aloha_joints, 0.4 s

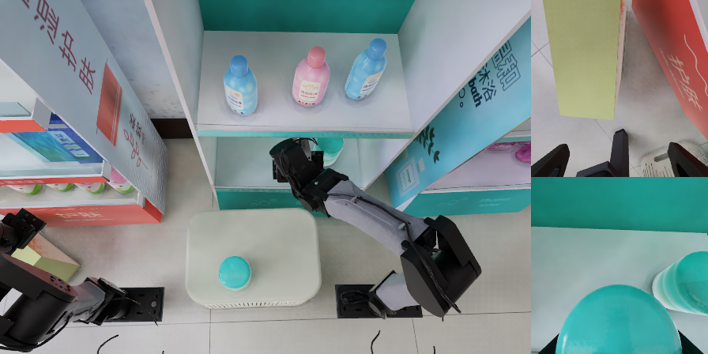R joints 41 92 57 -17 27 29, 349 -114 114, 69 1 -72, 3 -100 2, 74. L joints 55 81 56 -62 -2 -5, 130 523 95, -1 7 -100, 87 -50 -5, 91. Camera -11 -11 955, 34 -3 -94, -1 -100 3
[0.957, 1.415, 0.982, -1.074, -0.037, -0.090, 0.99, 0.714, 1.608, 0.993, -0.303, 0.472, 0.508, 0.81]

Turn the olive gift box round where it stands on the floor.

[1.080, 1.635, 1.189, -1.075, 0.013, 0.086, 1.00, 0.714, 1.608, 0.993, -0.303, 0.472, 0.508, 0.63]
